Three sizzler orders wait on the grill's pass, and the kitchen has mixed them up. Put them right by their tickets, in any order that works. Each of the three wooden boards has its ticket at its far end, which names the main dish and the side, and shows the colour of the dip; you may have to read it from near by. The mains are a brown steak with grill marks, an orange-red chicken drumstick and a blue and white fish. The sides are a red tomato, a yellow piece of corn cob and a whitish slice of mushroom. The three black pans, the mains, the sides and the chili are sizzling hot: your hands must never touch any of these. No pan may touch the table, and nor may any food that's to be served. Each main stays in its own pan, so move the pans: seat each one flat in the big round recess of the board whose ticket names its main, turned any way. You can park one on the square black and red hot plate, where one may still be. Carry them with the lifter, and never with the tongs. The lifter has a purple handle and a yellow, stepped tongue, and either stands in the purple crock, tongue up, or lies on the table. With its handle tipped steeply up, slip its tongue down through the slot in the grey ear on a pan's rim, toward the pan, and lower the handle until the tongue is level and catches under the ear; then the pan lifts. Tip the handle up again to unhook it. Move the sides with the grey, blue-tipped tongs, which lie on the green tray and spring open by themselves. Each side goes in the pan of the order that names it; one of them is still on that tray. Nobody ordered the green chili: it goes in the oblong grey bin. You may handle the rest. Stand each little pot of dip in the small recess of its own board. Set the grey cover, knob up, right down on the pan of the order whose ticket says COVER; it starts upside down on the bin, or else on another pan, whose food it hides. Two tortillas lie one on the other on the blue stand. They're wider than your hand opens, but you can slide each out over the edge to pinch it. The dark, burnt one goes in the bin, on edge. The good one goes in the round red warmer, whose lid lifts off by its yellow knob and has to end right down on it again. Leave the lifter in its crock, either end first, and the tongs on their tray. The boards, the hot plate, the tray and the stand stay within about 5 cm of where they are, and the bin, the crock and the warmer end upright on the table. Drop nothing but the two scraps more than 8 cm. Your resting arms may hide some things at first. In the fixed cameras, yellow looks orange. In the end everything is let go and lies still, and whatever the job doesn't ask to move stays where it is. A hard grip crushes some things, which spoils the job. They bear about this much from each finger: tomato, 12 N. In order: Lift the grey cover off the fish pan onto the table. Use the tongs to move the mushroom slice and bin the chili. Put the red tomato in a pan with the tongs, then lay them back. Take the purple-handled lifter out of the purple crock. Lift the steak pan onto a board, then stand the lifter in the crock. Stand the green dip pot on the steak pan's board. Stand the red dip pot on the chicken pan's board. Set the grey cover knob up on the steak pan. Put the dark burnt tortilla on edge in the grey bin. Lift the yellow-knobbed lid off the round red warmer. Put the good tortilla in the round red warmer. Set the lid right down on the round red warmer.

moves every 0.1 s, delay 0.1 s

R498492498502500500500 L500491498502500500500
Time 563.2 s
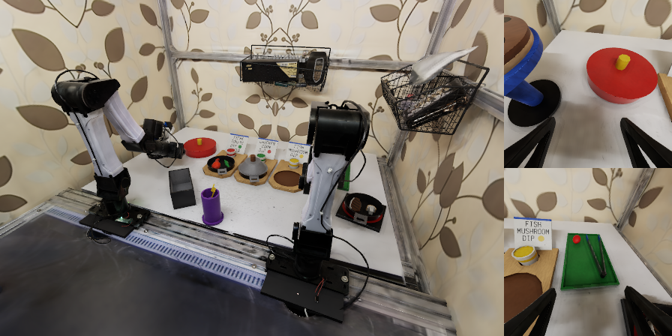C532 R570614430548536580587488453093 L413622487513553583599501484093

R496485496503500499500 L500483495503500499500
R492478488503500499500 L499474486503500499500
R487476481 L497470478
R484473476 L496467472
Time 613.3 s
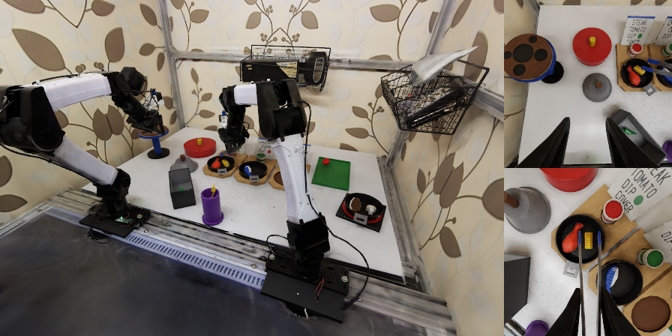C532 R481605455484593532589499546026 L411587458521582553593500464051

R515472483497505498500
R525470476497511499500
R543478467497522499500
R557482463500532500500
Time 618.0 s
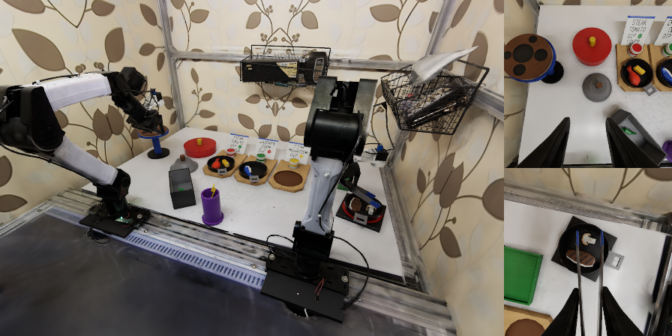C532 R579608397541591494487499401030 L411587458521582553593500465051

R500512501
R500513503
R501512504
R501513504
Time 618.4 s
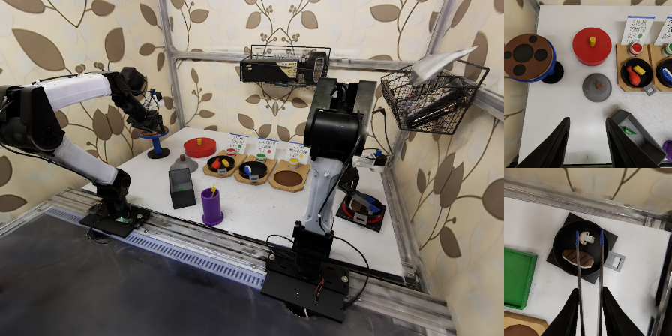C532 R579612397541591494487499401030 L411587458521582553593500465051

R501511504
R501511504
R501508504
R501506503
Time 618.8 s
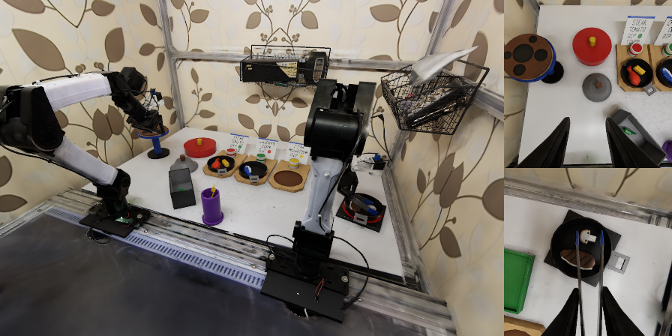C532 R579615397541591495487500401030 L411587458521582553593500465051

R500504503
R500503502
R500503501
R500503501
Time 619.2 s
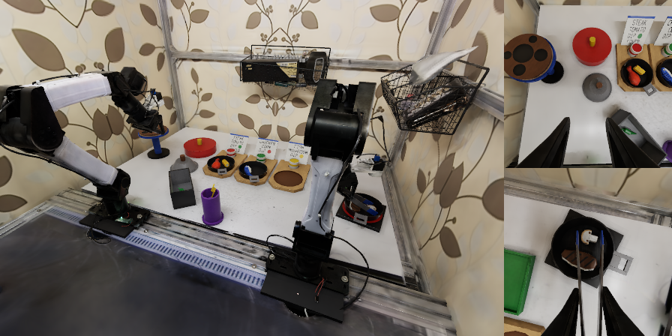C532 R579615397542591495487501401030 L411587458521582553593500465051

R499502501
R500502501
hold
hold
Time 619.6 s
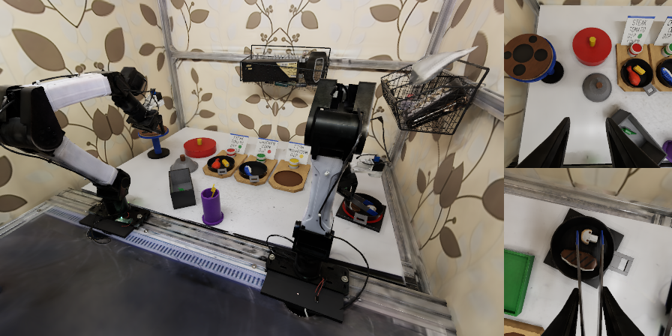C532 R579616397541591495487500401030 L411587458521582553593500465051

hold
hold
R499500500500500501495
R499500500500500501495
R499499501500500501493
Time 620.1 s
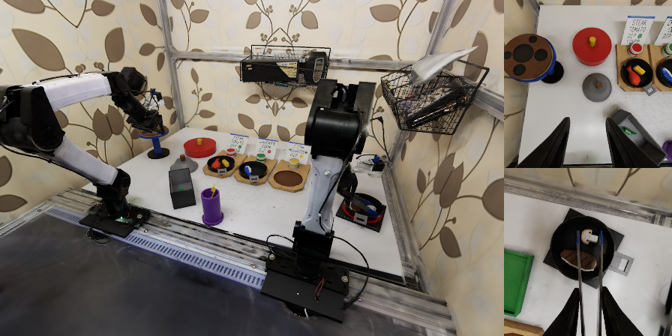C532 R579616397541591495487500401028 L411587458521582553593500465052

hold
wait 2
R499499501500500501507
hold
hold
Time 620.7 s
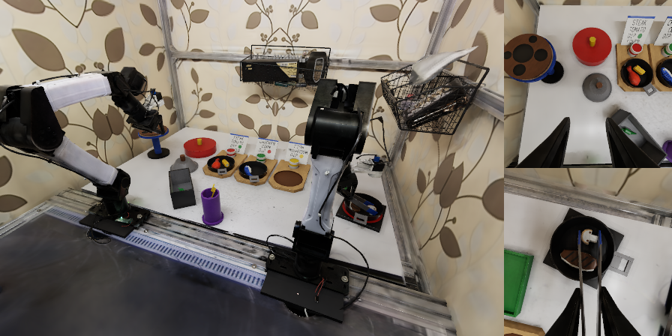C532 R579616397541591494487499401026 L411587458521582553593500465052

hold
hold
hold
hold
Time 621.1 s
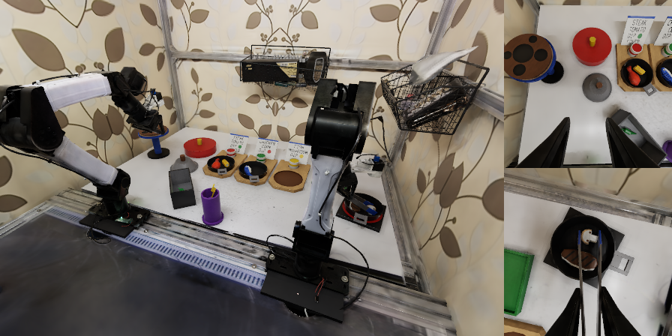C532 R579616398540591494488499401026 L411587458521582553593500465052

hold
R501492501504500498500
R501483502507500497500
R501474502509500496500
R502466502510500495500
R502466501504500497500
R502470499497500500500
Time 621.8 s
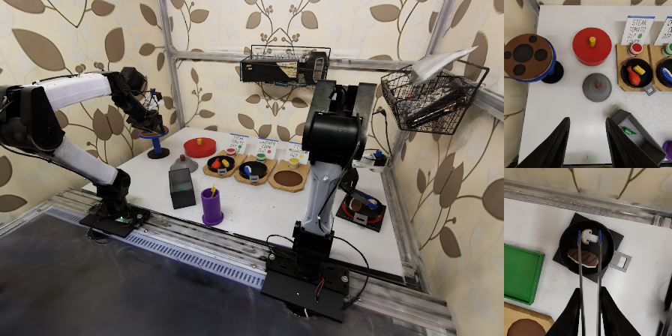C532 R579610398542591501488507401026 L411587458521582553593500465052

R494473500493498502500
R486478501491496503500
R468486508492491503500
R454491516494486502500
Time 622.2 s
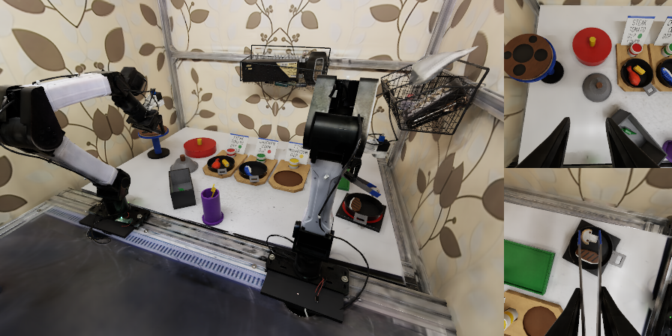C532 R578600401541591499490504401026 L411587458521582553593500465052

R444496523497483502500
R442498526498484502500
R442498529500484502500
R442498531500484501500
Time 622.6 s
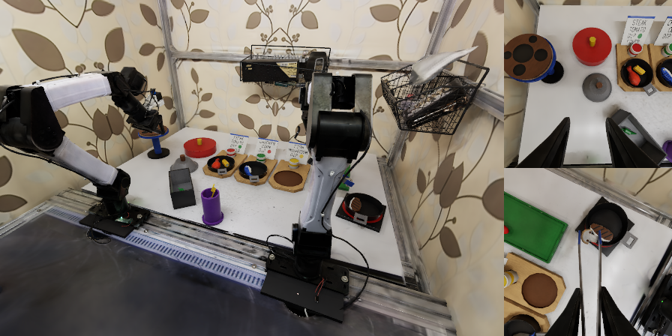C532 R559598409538592504512500401026 L411587458521582553593500465052

R443498531501484501500
R443498531501484501500
R443498531501484502500
R442497531501483502500
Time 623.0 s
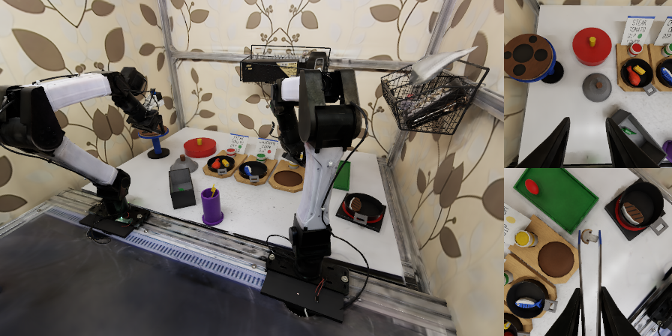C532 R540598421534593512533500406026 L411587458521582553593500465052

R441497531500483502500
R441498531500482501500
R441498531500481501500
R442499530500480501500
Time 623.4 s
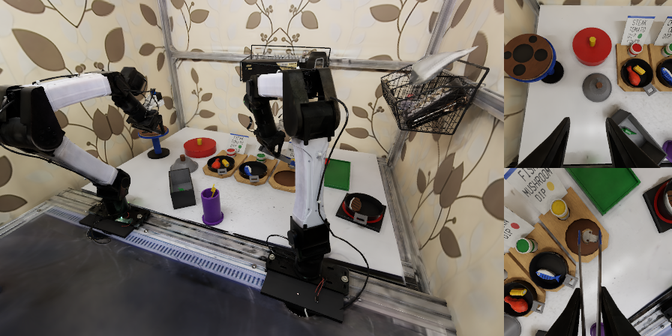C532 R520597432528594520550503414026 L411587458520582553593500465052

R445500528499480500500
R447502526499481500500
R459508519498484499500
R470514513497488499500
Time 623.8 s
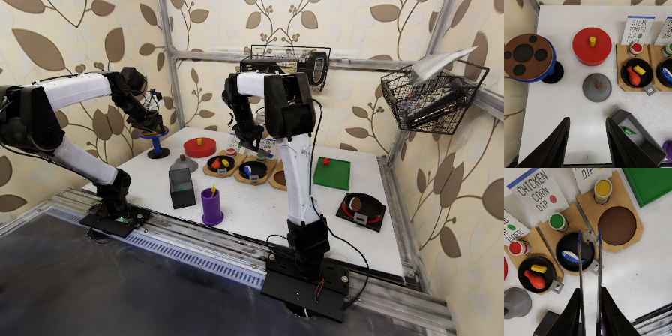C532 R501597443522594526566505425026 L411587458520582553593500465052

R485519505497492498500
R493521502498495498500
R495517501499497498500
R495516501
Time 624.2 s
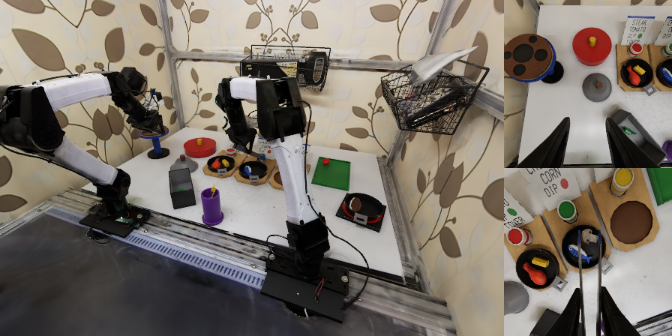C532 R497602445521595524571502429026 L411587458520582553593500465052

R495511502
R495510501
R496509500
R496509499
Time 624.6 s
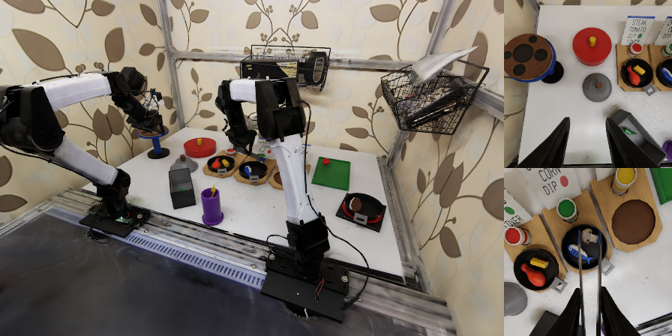C532 R497603445521595524571502429026 L411587458520582553593500465052

R496509499
R496509499
R497507500
R499504501
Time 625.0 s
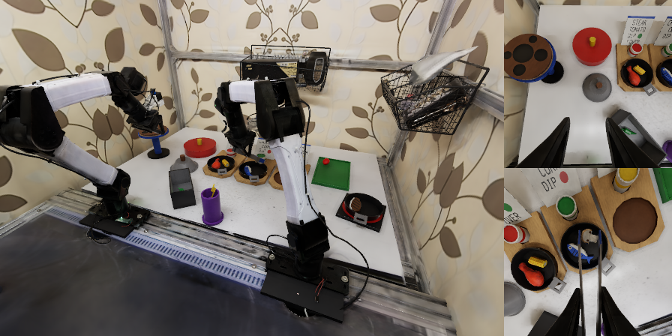C532 R496604445521595524572502430026 L411587458520582553593500465052

hold
hold
hold
hold
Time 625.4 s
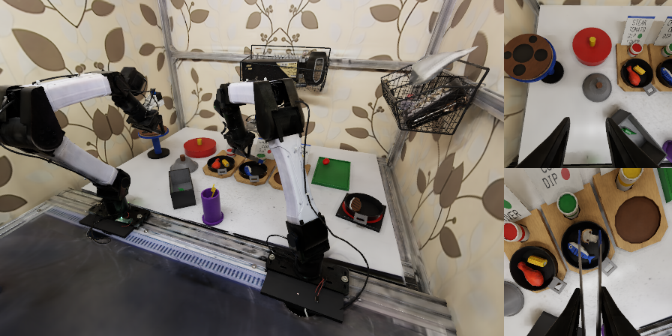C532 R495605445521595524572502431026 L411587458520582553593500465052

hold
hold
hold
hold
hold
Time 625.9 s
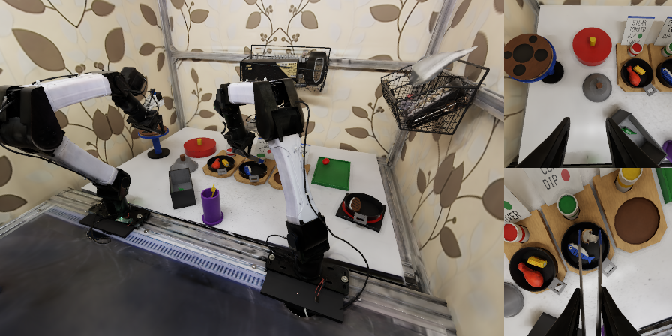C532 R496605445521595524572501431026 L411587458520582553593500465052

R500499499501500501500
R500499498
R500507498
R499512500500500501500
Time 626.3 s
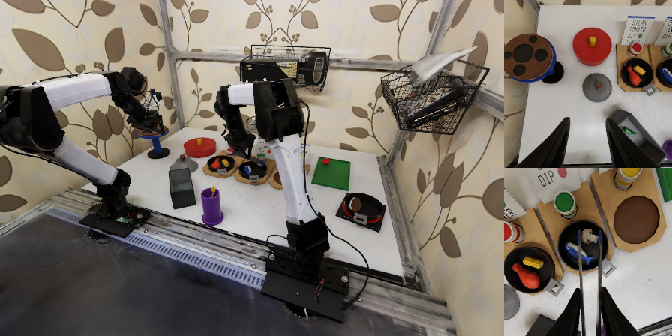C532 R496607444522595523572500431026 L411587458520582553593500465052

R498512502
R496509504
R496509504
R497510503500500501500
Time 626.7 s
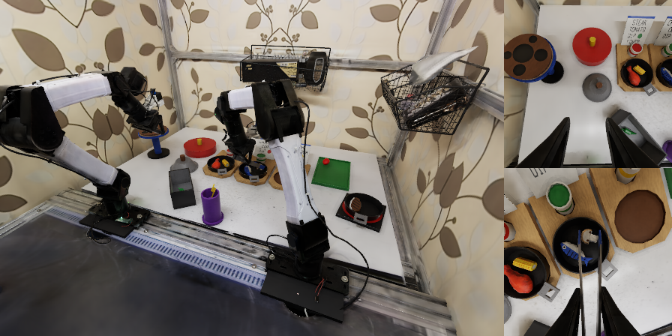C532 R496612444523595522572499431026 L411587458520582553593500465052

R497507503
R497505503
R498503502
R498502501
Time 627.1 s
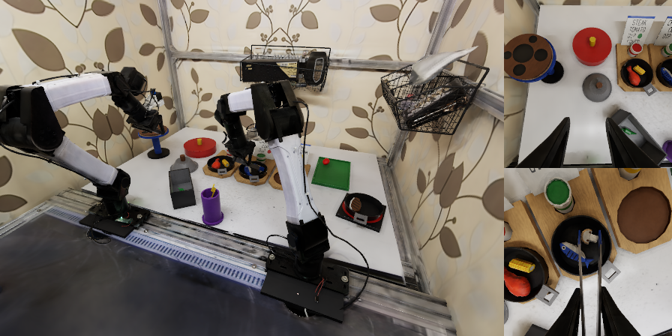C532 R496613444523595522572499431026 L411587458520582553593500465052

R498502501
R498502501
R499502500
hold
